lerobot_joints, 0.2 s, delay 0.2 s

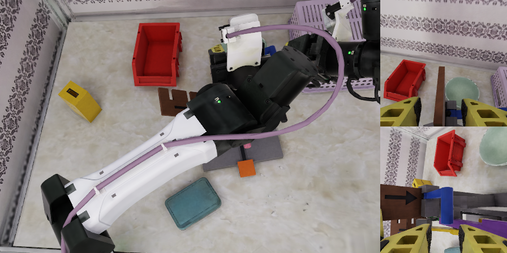R joints 18 92 87 -35 -37 40, 387 -76 287, 40 75 -52, 13 -61 -78, 25. L joints -55 104 105 -43 -60 -38, 381 29 333, 92 23 -33, 23 -97 -2, 36. Camera -2 15 853, 40 14 -91, 6 -99 -13
{"right_j1.pos": 17.6, "right_j2.pos": 92.3, "right_j3.pos": 87.0, "right_j4.pos": -34.8, "right_j5.pos": -36.8, "right_j6.pos": 39.8, "right_grip.pos": 27, "left_j1.pos": -54.6, "left_j2.pos": 104.4, "left_j3.pos": 104.7, "left_j4.pos": -42.6, "left_j5.pos": -60.5, "left_j6.pos": -37.8, "left_grip.pos": 38}

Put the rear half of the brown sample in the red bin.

{"right_j1.pos": 17.6, "right_j2.pos": 92.3, "right_j3.pos": 87.0, "right_j4.pos": -34.8, "right_j5.pos": -36.8, "right_j6.pos": 39.8, "right_grip.pos": 27, "left_j1.pos": -53.2, "left_j2.pos": 104.4, "left_j3.pos": 103.3, "left_j4.pos": -41.1, "left_j5.pos": -57.8, "left_j6.pos": -37.2, "left_grip.pos": 39}
